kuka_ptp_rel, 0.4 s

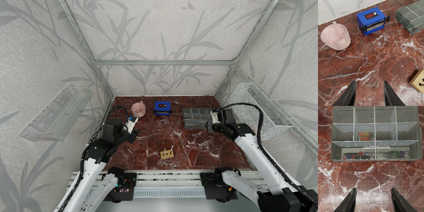R joints 6 64 56 -50 5 7, 284 -288 177, 54 -2 -84, -4 -100 0, 49. L joints -16 45 49 -44 11 10, 238 201 224, 66 -39 -64, -51 -86 -1, 40. Camera -45 55 798, 63 1 -77, 0 -100 -1

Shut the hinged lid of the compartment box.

END
